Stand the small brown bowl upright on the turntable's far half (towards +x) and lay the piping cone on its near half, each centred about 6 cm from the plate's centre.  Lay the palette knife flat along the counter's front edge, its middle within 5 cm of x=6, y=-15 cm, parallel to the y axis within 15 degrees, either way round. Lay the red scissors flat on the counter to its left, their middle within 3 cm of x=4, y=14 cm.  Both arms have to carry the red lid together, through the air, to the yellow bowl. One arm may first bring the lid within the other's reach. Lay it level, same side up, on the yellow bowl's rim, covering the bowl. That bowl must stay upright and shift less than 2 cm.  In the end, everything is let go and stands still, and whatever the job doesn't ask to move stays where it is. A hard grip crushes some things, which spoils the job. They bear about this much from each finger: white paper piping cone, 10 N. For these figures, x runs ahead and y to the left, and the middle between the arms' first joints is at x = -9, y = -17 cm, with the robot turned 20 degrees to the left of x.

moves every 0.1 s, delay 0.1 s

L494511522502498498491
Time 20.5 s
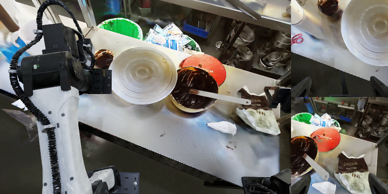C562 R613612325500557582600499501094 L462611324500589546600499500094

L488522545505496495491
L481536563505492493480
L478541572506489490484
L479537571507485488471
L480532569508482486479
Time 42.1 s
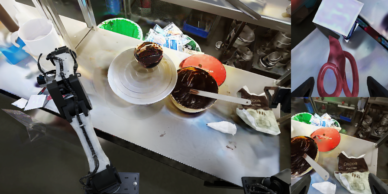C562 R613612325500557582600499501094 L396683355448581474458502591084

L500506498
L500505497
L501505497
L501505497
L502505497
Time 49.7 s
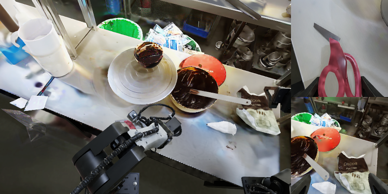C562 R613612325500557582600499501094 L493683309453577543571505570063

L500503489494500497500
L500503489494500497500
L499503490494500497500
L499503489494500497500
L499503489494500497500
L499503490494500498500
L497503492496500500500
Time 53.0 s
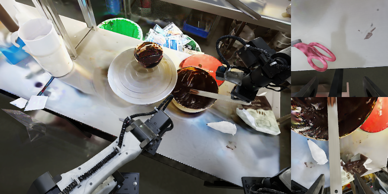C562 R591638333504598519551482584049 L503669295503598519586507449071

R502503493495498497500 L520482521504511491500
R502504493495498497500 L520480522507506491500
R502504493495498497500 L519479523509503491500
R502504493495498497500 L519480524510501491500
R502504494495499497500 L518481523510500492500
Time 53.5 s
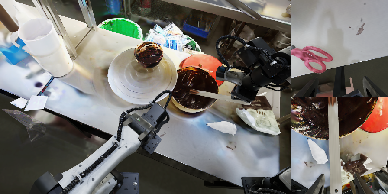C562 R591638333504598517550483585049 L504668294507599513581502441071

R501502495496499498500 L518481524510500492500
R501501497 L518481524510500492500
R501499498 L518481524510500492500
L518481524510500492500
L516485521509500493500
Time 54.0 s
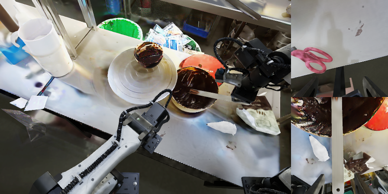C562 R592639331506599514549485586049 L505666296509598515581502441071

L511491516507500495500
L508495512506500496500
L506496509505500497500
L505497507503500498500
L503498504
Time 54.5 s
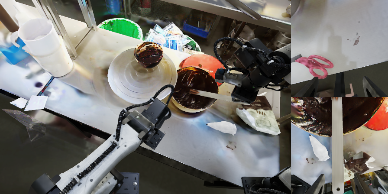C562 R592638331506599514549485586049 L507664299512597520581502441071

L501499502
hold
hold
hold
R497511505504499502500
R495522510508498504500
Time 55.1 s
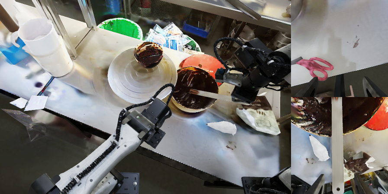C562 R592639331506599514549485586049 L508663300513597521581502441071

R498528509506499503494
R501521508506500503494
R501508508507501503495
R502504505505501503500
R501501500502500501491
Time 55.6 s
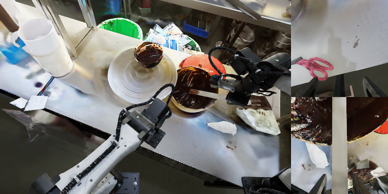C562 R591649332506599514548485587042 L508663300513597521581502441071

R501499498500500500492
R502499497500500500473
R502499499500500500477
R502499499500501500487
R502499499500501500487
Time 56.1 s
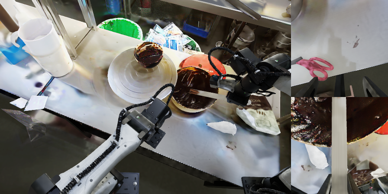C562 R591649332506599514548485587025 L508663300513597521581502441071

R502499499500501500486
R511493490
R520487480498500500490
R522477479499500500490
R521469480501500501490
R511475488500500501490
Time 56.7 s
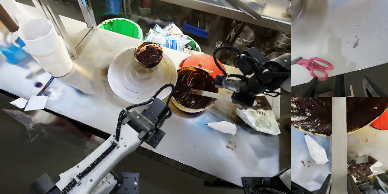C562 R596645329507599513548485586025 L508663300513597521581502441071

R502480496
R498485501
R498490501500500500490
R499496500
hold
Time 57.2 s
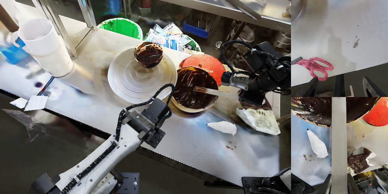C562 R597638329506599515548484586025 L508663300513597521581502441071

hold
hold
hold
hold
hold
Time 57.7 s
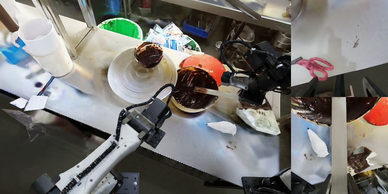C562 R597639329507599514548485586025 L508663300513597521581502441071

hold
hold
R486497495506498510490
R473495489512496521490
R464492475516493529490
R455485466520490536490
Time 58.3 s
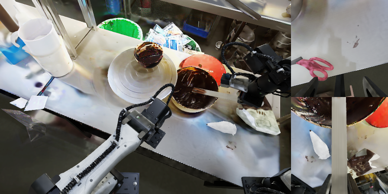C562 R595640326500599516548486587025 L508663300513597521581502441071

R453488460520486539490
R453496456517483540490
R464517461511482533490
R472530468507482528490
R474540474504488521490
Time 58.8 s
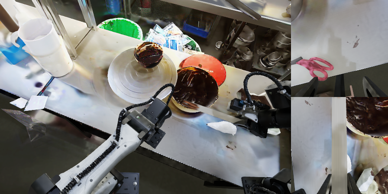C562 R586646303460588524537492593025 L508663300513597521581502441071

R473544475503492518490
R474543480506497514490
R475542483508501513490
R475538487508502512490
R475535491508502512490
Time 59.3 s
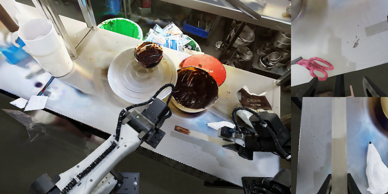C562 R582670288453587516530499595025 L508663300513597521581502441071

R476527501508502510490
R477521508507502509490
R479515513506502507490
R482512512505502507490
R486507508505501506490
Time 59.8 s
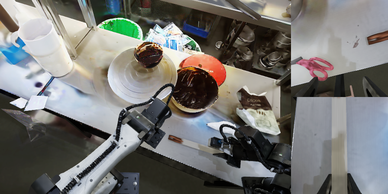C562 R578683286452586516530499596025 L508663300513597521581502441071

R490505505504501505490
R492500503503500504490
R493498501501500504490
R495498501501500503490
R495498501501500503490
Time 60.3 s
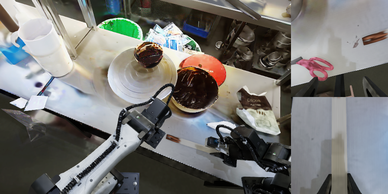C562 R576684286451586516530499595025 L508663300513597521581502441071

R495498501501500503490
R495498501501500503490
R495498500501499503490
R495498500501499503490
R495498501501499503490
R496498501501500503490
R497498501
R498498500
hold
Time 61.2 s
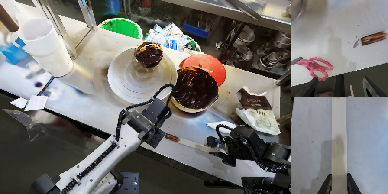C562 R575683287450585517530498595025 L508663300513597521581502441071

R500500498
R500501498
R501501498
hold
hold
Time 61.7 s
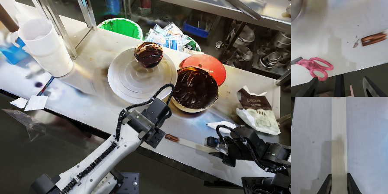C562 R575683286449585516530499596025 L508664300513597521581502441071

hold
hold
hold
hold
hold
R500500500500500500514
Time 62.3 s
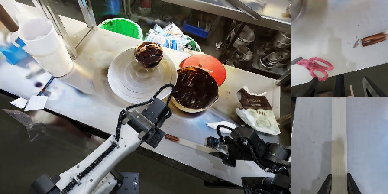C562 R575683286449584517529499596025 L508664300513597521581502441071

R500500500500500500512
R500500500500500500509
hold
hold
hold
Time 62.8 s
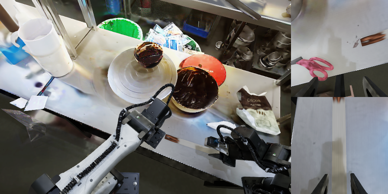C562 R575683286448584517529499596036 L508664300513597521581502441071

R513491492497502497500 L521498508505505499500
R525481485495503496500 L543497516509510498500
R535482486499516495500 L565496518511518497500
R540491490502528494500 L580490523513522495500
R544496491504532494506 L585485525514523493500
R549501489504533492506 L584486522513524494500
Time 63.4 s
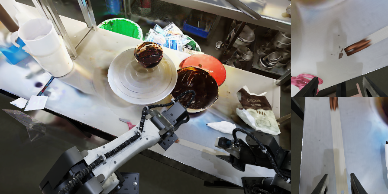C562 R581673283446579529543496590039 L527668301514597518565505424071

R553485491500523492506 L580487519513524496500
R555470492496512492500 L579488517513525498500
R557459503495508493500 L574489513512526502500
R549453503495501495500 L569491510511527505500
R547459505495499494500 L568492508511529505500
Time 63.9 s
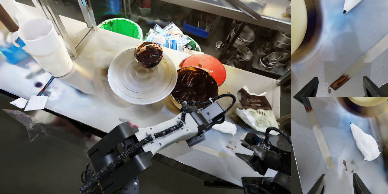C562 R601659287458578547569494572044 L556668305519596521537513408071

R545461508495499495500 L567495507510531506500
R548464518494504494500 L567501503505534502500
R551465528493508494500 L569507500500536499500
R548468545495513492505 L557511504497533497500
R549471561498519490505 L548513507494529496500
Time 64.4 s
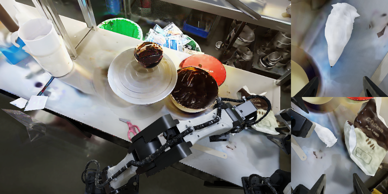C562 R624644301475584547583494555047 L582671309524596518499519402071

R534479572500519489500 L533506507495519496500
R523485580502519490500 L524499508497511495500
R508491580503516492500 L516493506498506495500
R503496580504516493500 L514491504498504495500
R497502578504514494500 L512493502498503496500
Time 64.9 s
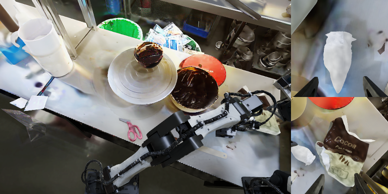C562 R627643328487588545589491544049 L590673312528595511485516402071

R492504577504513495500 L509497501498502497500
R489507575504512495500 L506498501498502498500
R488509574504511495500 L506499501
R487512573504510496500 L507498502499502498500
R485515572503510496500 L507498502499501498500
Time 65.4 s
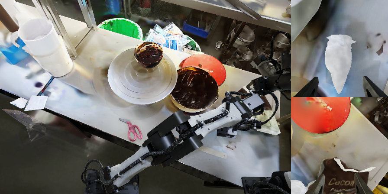C562 R618650355492589546592489537049 L591672311529595510484515402071

R483519571504510498500 L506498502
R480522569504509499500 L503499501
R475527566504507504500 L502499500
R470531565505506507500
R467537556505505510500
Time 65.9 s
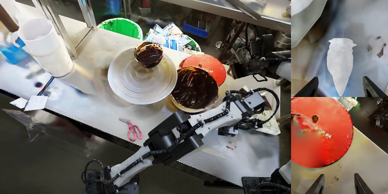C562 R606661380492587548595492530049 L592672312530595509484515402071

R464541548505503513500
R473533532503502509500
R483522522502501505500
R492508515
R496500513502501500500
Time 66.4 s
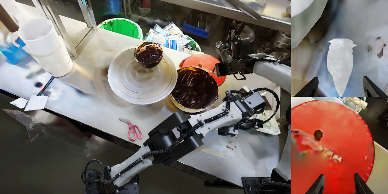C562 R598674389485586548596501528049 L592672312530595509484515402071

R498501511
R498503509
R498508505
R499509504
R499509504
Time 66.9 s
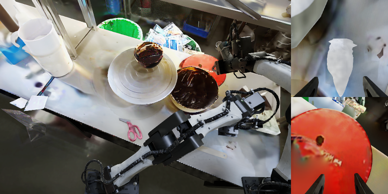C562 R597672390485585551596501528049 L592672312530595509484515402071

R499508503
R499505501
hold
hold
R502500500
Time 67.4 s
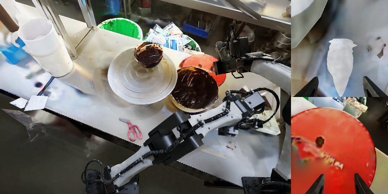C562 R596674391485585550596501528049 L592672312530595509484515402071

R503501499
R503502499
R503503499
R503502499
R502502499
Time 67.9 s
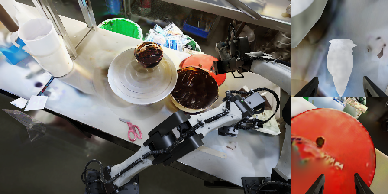C562 R596674391485586550596501528049 L592672312530595509484515402071

R502501500
hold
hold
L508517502500502498500
L515534503501503496500
L516539503501503496491
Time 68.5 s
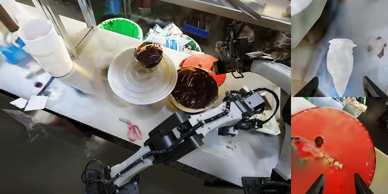C562 R597674391486586550596500528049 L593673312530595509484515402071

L513537501500502497491
L509524500499501497492
L508514499500501497500
L505506500500501498491
L501502499499501499493
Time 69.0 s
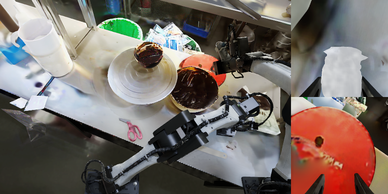C562 R597674391486586549596500528049 L595683313531595509483515403059

L501502500499501499490
L501501499499501499493
L501501498
L502501498
L502501498
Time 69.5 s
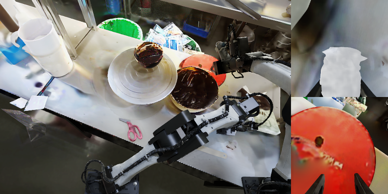C562 R597674391486586549596500528049 L596683313531595509483515403048

L502501498
L503494493499500501500
L505487489500499503500
L506482493500499501500
L507481494
L503487496500500500500
L501491499
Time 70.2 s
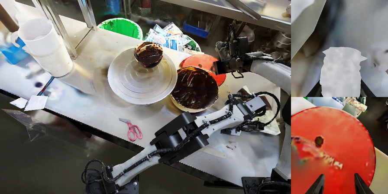C562 R597674391486586549596500528049 L599678312532594509482515403048

L499496498
L499497498
L500497498
L500498498
L500498498
